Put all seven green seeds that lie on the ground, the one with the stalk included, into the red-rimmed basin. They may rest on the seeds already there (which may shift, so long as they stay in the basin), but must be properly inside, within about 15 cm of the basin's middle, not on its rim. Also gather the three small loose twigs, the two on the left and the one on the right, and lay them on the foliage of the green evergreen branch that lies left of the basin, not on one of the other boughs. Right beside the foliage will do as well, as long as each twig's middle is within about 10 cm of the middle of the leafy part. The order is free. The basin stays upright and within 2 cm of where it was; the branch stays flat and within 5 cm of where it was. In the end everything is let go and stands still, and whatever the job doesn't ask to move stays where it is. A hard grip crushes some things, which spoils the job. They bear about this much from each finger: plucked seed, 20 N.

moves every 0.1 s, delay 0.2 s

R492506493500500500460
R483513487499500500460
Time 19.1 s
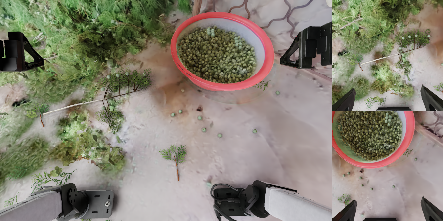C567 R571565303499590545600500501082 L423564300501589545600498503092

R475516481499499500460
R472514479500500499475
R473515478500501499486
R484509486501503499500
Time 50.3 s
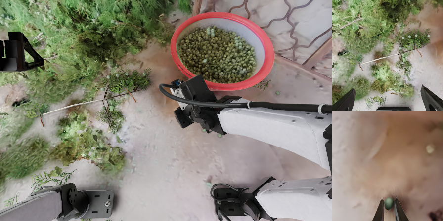C567 R515637303477591536585500553014 L423564300501589545600498503092

R488459517508500506500
R493478510505500503500
R496486506503500502500
R495485506503500502500
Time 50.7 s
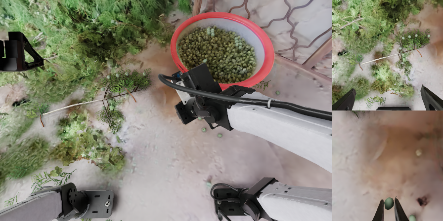C567 R514628304476589538585500553014 L423564300501589545600498503092

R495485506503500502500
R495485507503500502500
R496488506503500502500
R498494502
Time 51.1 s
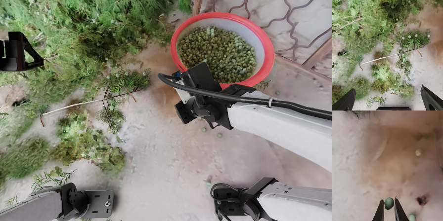C567 R513626305475589539585500553012 L423564300501589545600498503092

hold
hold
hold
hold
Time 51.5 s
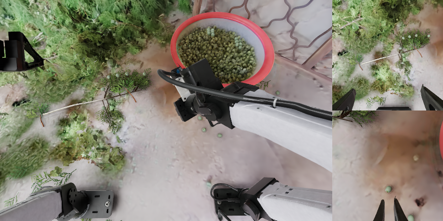C567 R512624306474588540585500553012 L423564300501589545600498503092

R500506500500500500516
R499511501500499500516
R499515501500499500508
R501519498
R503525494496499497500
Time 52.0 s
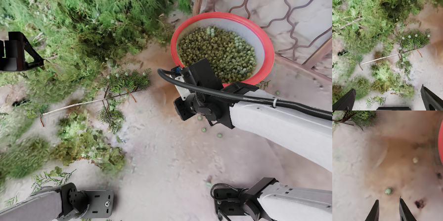C567 R511623308472586543585501553027 L423564300501589545600498503092

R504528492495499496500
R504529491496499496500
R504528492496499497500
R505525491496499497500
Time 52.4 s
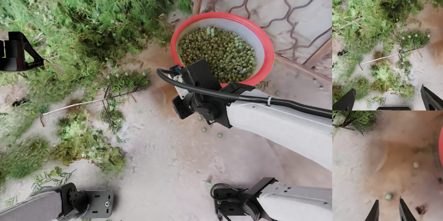C567 R510625309472585544584500554027 L423564300501589545600498503092

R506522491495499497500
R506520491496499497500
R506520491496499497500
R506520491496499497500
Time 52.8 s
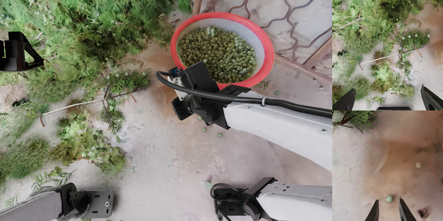C567 R510626309472585544584500554027 L423564300501589545600498503092

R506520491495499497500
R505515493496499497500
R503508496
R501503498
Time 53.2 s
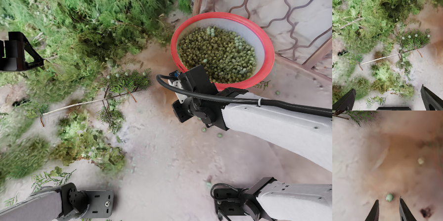C567 R511630307474587541584500554027 L423564300501589545600498503092

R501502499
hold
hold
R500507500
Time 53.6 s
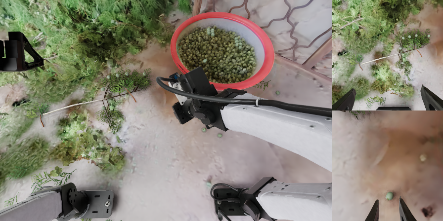C567 R511631307474588540584500554027 L423564300501589545600498503092

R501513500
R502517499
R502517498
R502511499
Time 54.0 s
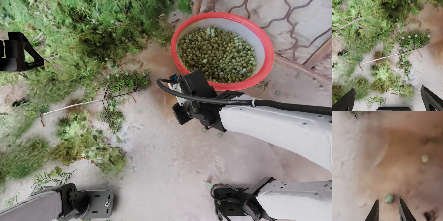C567 R511634307474587541584500554027 L423564300501589545600498503092

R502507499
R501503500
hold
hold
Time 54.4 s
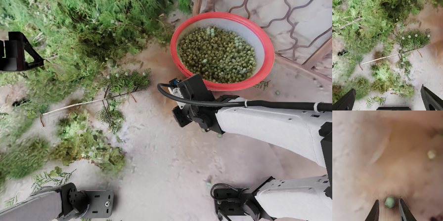C567 R512637306474588540584500555027 L423564300501589545600498503092

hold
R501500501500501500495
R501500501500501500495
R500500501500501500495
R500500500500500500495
